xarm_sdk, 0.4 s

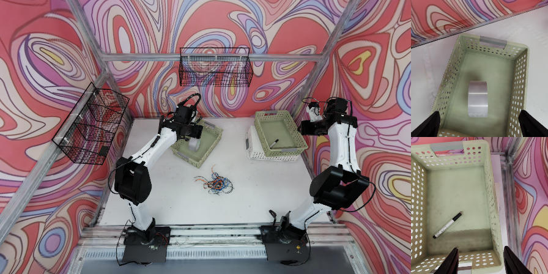R 412 -442 259, 59 0 -81, -1 -100 -1, 49. L 462 111 209, 64 -22 -74, -33 -94 -1, 84. Camera -130 50 879, 63 -1 -78, -1 -100 0
right.set_servo_cartesian([411.9, -442.0, 259.2, -179.5, -36.2, -1.0])
right.set_gripper_position(465)
left.set_servo_cartesian([461.6, 110.8, 208.9, -179.4, -42.6, -20.0])
left.set_gripper_position(791)

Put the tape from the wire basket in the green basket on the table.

right.set_servo_cartesian([412.1, -442.2, 259.3, -179.5, -36.2, -1.1])
right.set_gripper_position(468)
left.set_servo_cartesian([453.1, 114.0, 209.5, -179.7, -41.2, -19.7])
left.set_gripper_position(798)
